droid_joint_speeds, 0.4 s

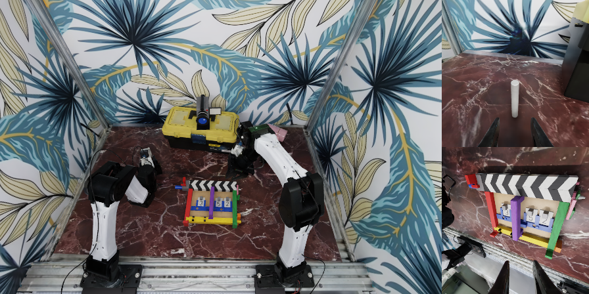R joints 19 108 99 -80 -28 19, 311 -112 176, -15 45 -88, -4 -89 -45, 23. L joints -13 129 43 75 -27 -6, 487 264 47, 95 23 -19, 24 -97 0, 33. Camera -109 -63 898, 62 -1 -79, 0 -100 2

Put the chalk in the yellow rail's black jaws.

[0.00, 0.00, 0.00, 0.00, 0.00, 0.00, 0.74, 0.05, 0.08, 0.17, -0.11, 0.05, 0.00, 0.77]
